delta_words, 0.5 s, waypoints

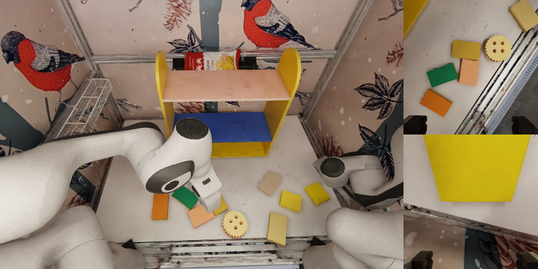R 580 809 396, 54 82 21, -35 0 94, 78. L -30 588 268, -2 100 -3, 56 -1 -83, 78. Camera 894, -1 77 64, 100 1 0

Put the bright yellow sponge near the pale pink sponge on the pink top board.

R left 1 up 9 near 1 tipaway 0 close 1
